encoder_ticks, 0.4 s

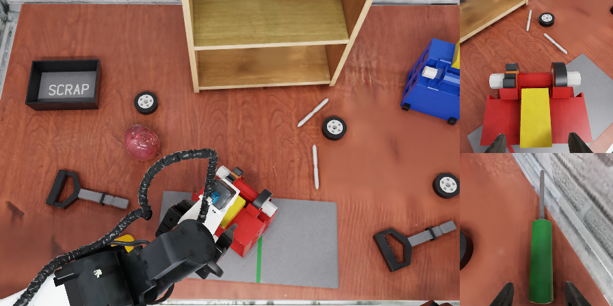R joints -54 71 13 12 -18 -18, 204 -500 35, 63 -36 -69, -49 -87 1, 45. L joints -65 62 43 -24 -19 -16, 182 39 177, 58 -48 -66, -65 -76 -1, 53. Camera 22 22 855, 37 0 -93, 0 -100 0
1430,2853,2197,2183,1846,1843,45,1306,2756,2536,1770,1829,1861,53

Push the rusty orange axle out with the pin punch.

1426,2864,2186,2241,1844,1857,46,1302,2758,2527,1793,1816,1866,52
